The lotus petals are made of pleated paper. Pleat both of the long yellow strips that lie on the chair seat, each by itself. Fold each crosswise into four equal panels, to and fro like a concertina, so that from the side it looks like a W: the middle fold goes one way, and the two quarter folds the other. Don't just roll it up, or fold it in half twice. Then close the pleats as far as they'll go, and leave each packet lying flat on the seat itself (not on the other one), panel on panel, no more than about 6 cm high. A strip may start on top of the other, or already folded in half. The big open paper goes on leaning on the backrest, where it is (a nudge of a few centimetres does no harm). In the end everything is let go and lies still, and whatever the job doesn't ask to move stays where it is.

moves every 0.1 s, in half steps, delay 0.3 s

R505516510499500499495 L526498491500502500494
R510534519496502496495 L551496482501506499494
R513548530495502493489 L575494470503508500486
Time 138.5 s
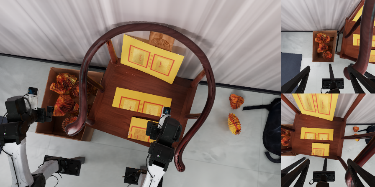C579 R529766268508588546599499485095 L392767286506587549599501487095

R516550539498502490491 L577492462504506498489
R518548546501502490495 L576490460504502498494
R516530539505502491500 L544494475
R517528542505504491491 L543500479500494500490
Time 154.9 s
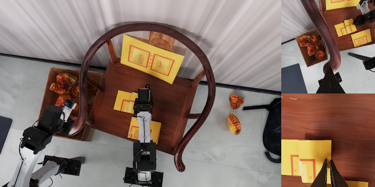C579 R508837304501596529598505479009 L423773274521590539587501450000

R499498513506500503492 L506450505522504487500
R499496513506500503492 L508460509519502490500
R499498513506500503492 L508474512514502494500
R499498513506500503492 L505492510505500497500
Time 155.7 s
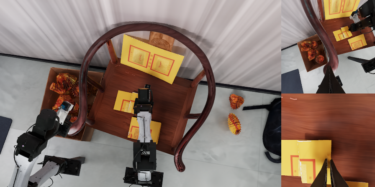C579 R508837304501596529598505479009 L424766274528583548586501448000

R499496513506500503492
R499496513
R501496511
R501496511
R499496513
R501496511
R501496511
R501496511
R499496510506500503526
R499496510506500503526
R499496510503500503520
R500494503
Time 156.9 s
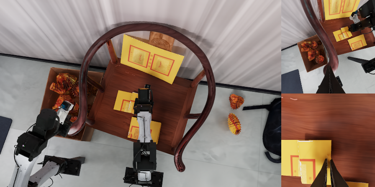C579 R508837304501595530598506479014 L424766275528583548586501448000

R499494501
R499494501
R499466501502500504500
R499440501502500507500
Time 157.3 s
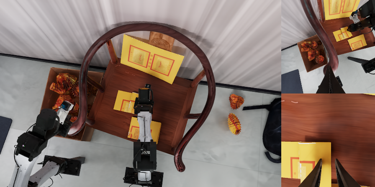C579 R508837305500595531598507479034 L424766275528583548586501448000

R472412507504500514500
R445388513507500517500
R419400516508500518500
R401422511508500518500
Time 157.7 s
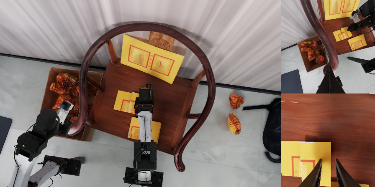C579 R508835305498595530597509479034 L424766275528583548586501449000

R396446506505500518500
R398464506505502518500
R403470515505504518500
R405478520505504518500
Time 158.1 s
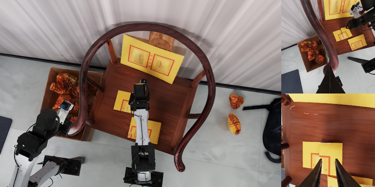C579 R496826309491594532597516481034 L424766275528584548586501449000

R406496524505504518500
R413510522507504517500
R423514523508504515500
R436506523509504514500
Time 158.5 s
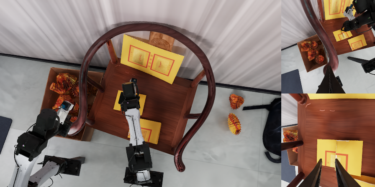C579 R482825310484593533595523481034 L424766275528584547586501449000

R456508519509504514500
R470510516509504511500
R478514510508502509500
R482518505505500507500
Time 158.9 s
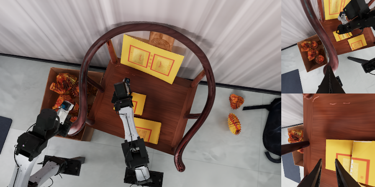C579 R473829312479592534594528480034 L424766275528584547586501449000

R482518502505500507500
R482514502505500507500
R483512501505500507500
R483512504503500505500
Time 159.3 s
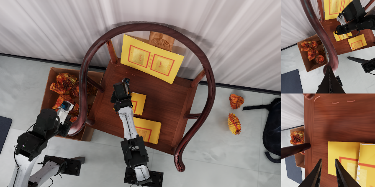C579 R472833313477591535593531479034 L424766275528584547586501449000

R485508502503498505500
R486504501
R487498499
R487496499
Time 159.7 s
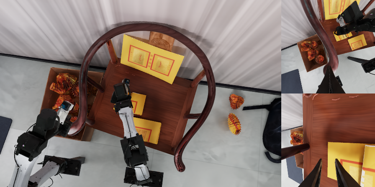C579 R472835314476590536592533479034 L424766275528584547586501449000

R490496499
R491498498
R491496498
R493496499
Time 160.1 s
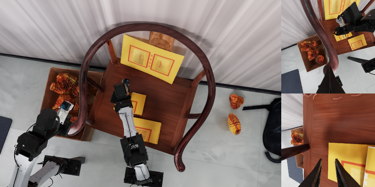C579 R471836314475590536592534479034 L424766275528584547586501449000

R496494502
R499494501
R501494501
R501496501
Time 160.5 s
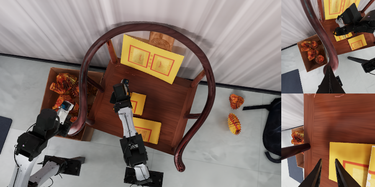C579 R470836313474589536592535480034 L424766275528584547586501449000

R501496501
R501496501
R501496501
R501496501
R500496500
R501496501
R501496501
R501496501
R501496501
R501496501
R500496500
R500496500
R500496500
hold
R497508489501502501500
R492518479501504501500
R489524474
R483522480503504503500
R488516495504504501500
R493512505507504501500
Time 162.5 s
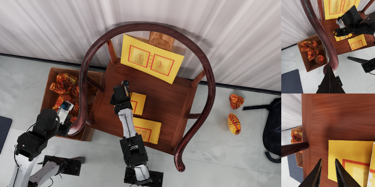C579 R470839310474590535591535478034 L424766275528584547586501449000

R496512507
R497520503
R499524501
R500528500
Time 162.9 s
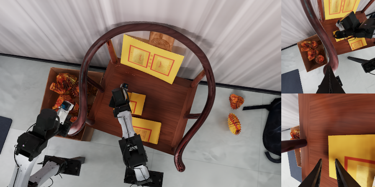C579 R468841309473589537590537478034 L424766275528584547586501449000

R500528497498500496494
R501528496497500495494
R501528493496500496489
R501528493496500496493
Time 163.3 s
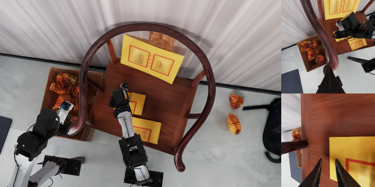C579 R468841310472588539590538479032 L424766275528584547586501449000

R501530493496500496489
R501528496496500496493
R501528496496500496482
R501522496496500496485
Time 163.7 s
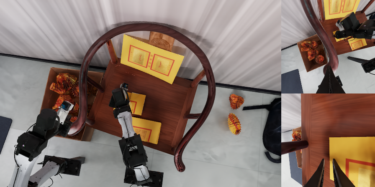C579 R468841310472588539590538479018 L424766275528584547586501449000

R500518494497500497492
R500518494496500499492
R500518494496500499492
R501516493
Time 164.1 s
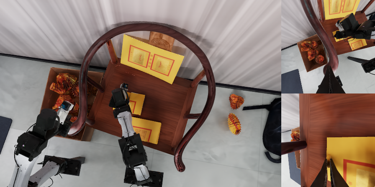C579 R468842310473588539590537479009 L424766275528584547586501449000

R501516493
R501516493
R501516493
R501516493
R501516493
R501516493
R501516493
R494480495494500492492
R487444496492500485492
R487406496492500479492
R494374500492500479492
R528364498493504481492
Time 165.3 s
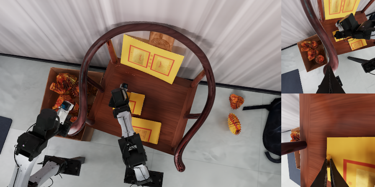C579 R467841310475589538591534478008 L424766275528584547586501449000

R557360490493504481492
R584366484493504481492
R603366484493502481492
R611380487496502486492
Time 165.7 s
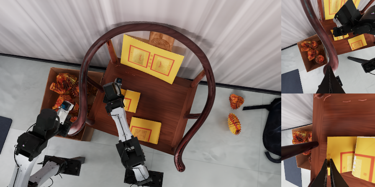C579 R464825313483592536594526479008 L424766275528584547586501449000

R605400484498498490492
R589418478498496493492
R558434480500494497492
R544438481503494503492
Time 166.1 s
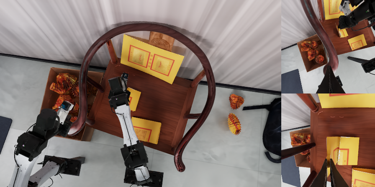C579 R479812314490594534595519475009 L424767275528584547586501449000

R537440482507494507492
R540438485509496508492
R539442484509498508492
R532452483506496508492
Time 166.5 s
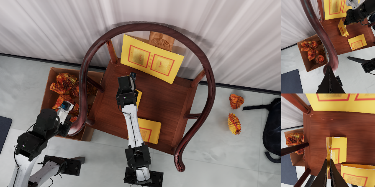C579 R486809313491595531596517476009 L424767275528584547586501449000

R524460482503496508492
R522462482505496507492
R522460482505496507492
R523458480505496507492
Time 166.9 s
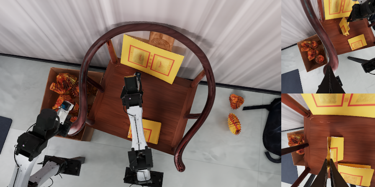C579 R492806313490594533595519475009 L424767275528584547586501449000

R520456483506498505492
R515458484506498505492
R509460484506498505492
R506460484506496505492
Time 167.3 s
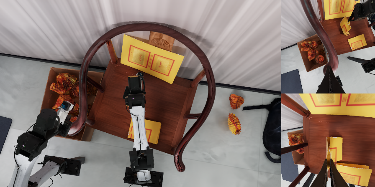C579 R494806312488594532595520476009 L424767275528584547586501449000

R506462484506498505492
R508460485504498504492
R506466487
R502478491
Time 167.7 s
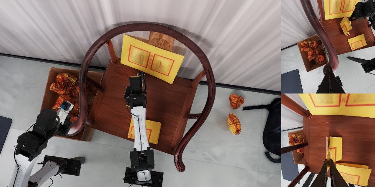C579 R494805312487594533595521476009 L424767275528584547586501449000

R499490499
R499496501
R499496504
R500494506
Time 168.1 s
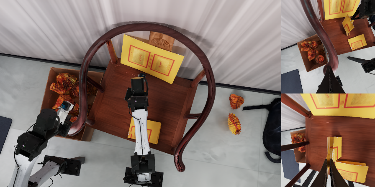C579 R495801310486593534595523477009 L424767275528584547586501449000

R500494506
R500498506
R502502504
R500502503
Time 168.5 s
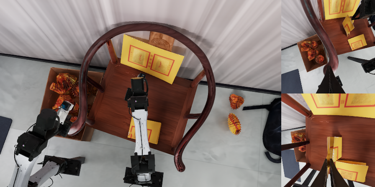C579 R495801310486593534595523477009 L424767275528584547586501449000

R500502503
R500502503
R500502503
R500502503
R500502503
R500502503
R500504503
R500504503
R501504501
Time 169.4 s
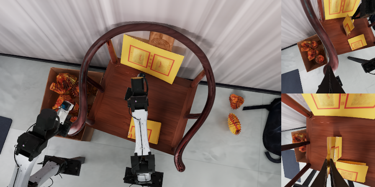C579 R495800310486593534595523477009 L424767275528584547586501449000

R501504501
R529500494501500501492
R559498488
R575496482502500504492
R579500474
R572500468502494507492
R566500468503492508492
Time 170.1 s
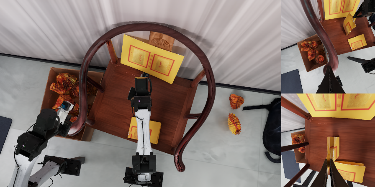C579 R504801310486593535594523475009 L424767275528584547586501449000

R569504468504490504492
R569508468501490499492
R562506470501490496492
R561506471499490486492
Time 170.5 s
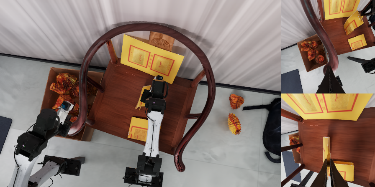C579 R518802307485592535593526473009 L424767275528584547586501449000

R554510470496490480492
R549514469493492478492
R535512473493494481492
R534512474492496479492
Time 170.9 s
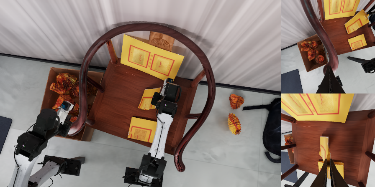C579 R530803305489593535594521475009 L424767275528584547586501449000

R530512476493496478492
R530514476493496478492
R528512477493498481492
R526506480495498482492
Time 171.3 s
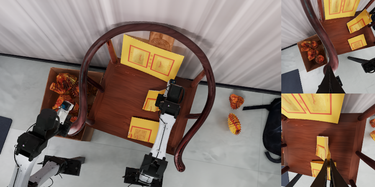C579 R535804303497594533596512476009 L424767275528584547586501449000

R519502485496500486492
R516506485496500483492
R515510484496500480492
R515514484493500478492
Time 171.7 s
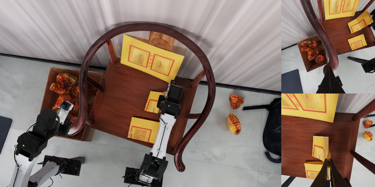C579 R539806302504595531597503477009 L424767275528584547586501449000

R510508485496498480492
R504498490499498486492
R497498492500498492492
R494494492500498494492
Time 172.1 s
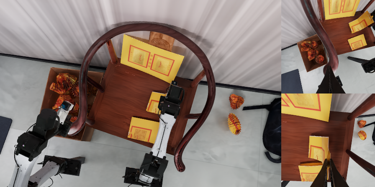C579 R542808301512595528597495476009 L424767275528584547586501449000

R492494491
R491494492
R491494492
R495494493
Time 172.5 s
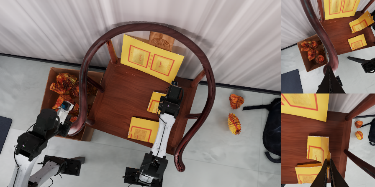C579 R543809301514595527597492476009 L424767275528584547586501449000

R498498496
R500502497
R500504497
R500504497
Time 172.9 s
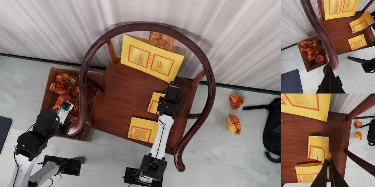C579 R542807300515595528597491477009 L424767275528584547586501449000

hold
hold
hold
hold
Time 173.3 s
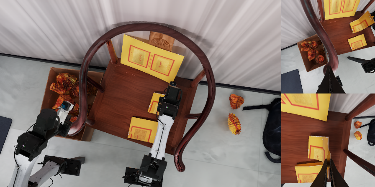C579 R542808300515595528597491477009 L424767275528584547586501449000

R490510502498500490492
R480522504496500480492
R466530508494500471492
R464530513495502463492
R463524518498506460492
R463524521498510458492
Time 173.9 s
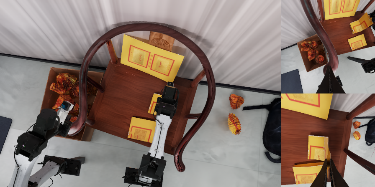C579 R538811299521595525597484481009 L424767275528584547586501449000

R456528522498512460492
R453538522497512465492
R454546521496512472492
R459544519497514476492
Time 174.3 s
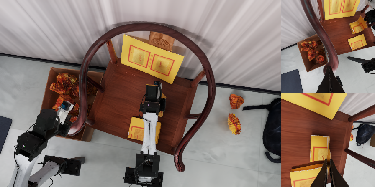C579 R527813302538589524592465485009 L424767275528584547586501449000

R480528517502514483492
R485530516504512490492
R491532513504512496492
R490538515503510497492
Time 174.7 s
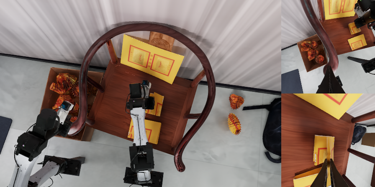C579 R518820304548585521588454486009 L424767275528584547586501449000

R487546512501506501492
R491546510502506504492
R495544506502506507492
R495544503499506507492
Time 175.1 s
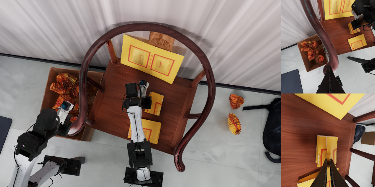C579 R516823305549585522587454483009 L424767275528584547586501449000

R495542503499504507492
R497544503498504509492
R500546500498504509492
R500546500499504510492
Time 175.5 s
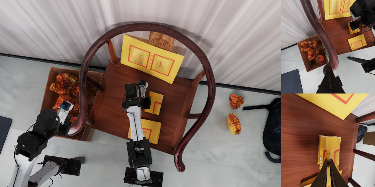C579 R515825306547585523588457481009 L424767275528584547586501449000

R503540500498504509492
R504532501497504506492
R506524503496504504492
R506524500496504502492
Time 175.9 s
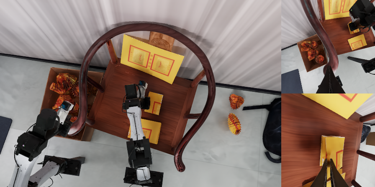C579 R514829305544587524590460482009 L424767275528584547586501449000

R506524500496504502492
R506524500496504502492
R506522500496504502492
R504516498
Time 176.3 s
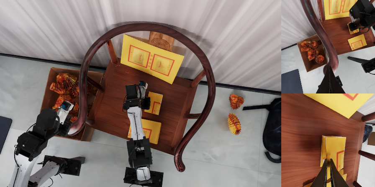C579 R514829306543587525590461481009 L424767275528584547586501449000

R501508499
R501506499
R500506497
R500504497
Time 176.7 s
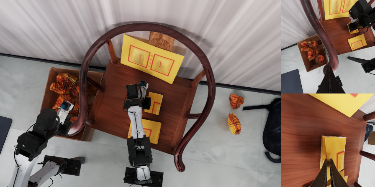C579 R515831306543587523590461481009 L424767275528584547586501449000

R500504497
R499504499
R499504499
R500504497
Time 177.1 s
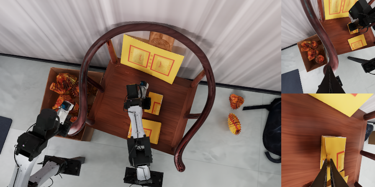C579 R515831306543587523590461480009 L424767275528584547586501449000

R500502497
R500502497
R500502497497500500526 L525502493497502497500
R500502497497500500526 L550504486497504495500
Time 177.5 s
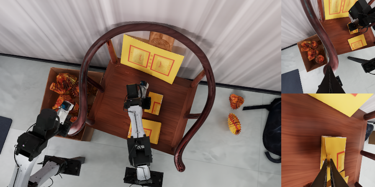C579 R515831306543587523590461480009 L424767275528584547586501449000

R500486497499500501520 L574506480494506492500
R499456501 L581506481494502489500
R498436509507498501500 L580506486494498489500
R503420497511498502500 L580510491495496488500
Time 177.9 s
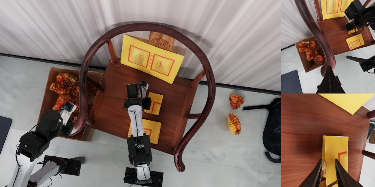C579 R515834305542589519590461481033 L431767272531584544583498444000

R510408480513498504500 L582516493495496488500
R514404464513498504500 L579520496495496488500
R520418445512496505500 L578532497495496488500
R523442432507496504500 L577540501495496488500
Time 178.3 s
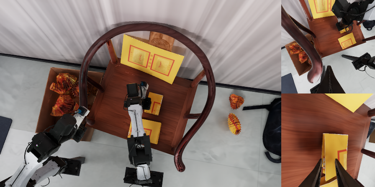C579 R515830303540590518591463481034 L444769267537585538580492441000

R524462425504494504500 L575544503496498486500
R524468428507494504500 L575548506498498485500
R523468432510492504500 L576550508496500483500
R523466438513492504500 L574550507496502483500
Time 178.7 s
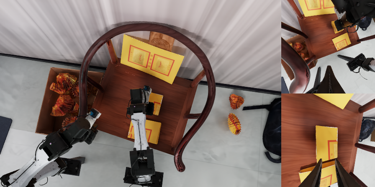C579 R518823293538591519592466479034 L455777265540585533579486440000

R524468443514492505500 L576554508496502480500
R522474445516492503500 L575558506496504480500
R521478444514492505500 L574558504496506480500
R520488445513490504500 L575556506495506479500
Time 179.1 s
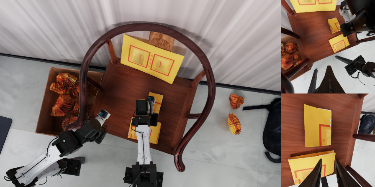C579 R523821279534592518593469480034 L464787265543585531578481441000

R521494449514490502500 L575558506496508478500
R521502449514490502500 L574558504495508479500
R514514467514490502500 L571560502495508479500
R508522488514490502500 L571560502496508478500
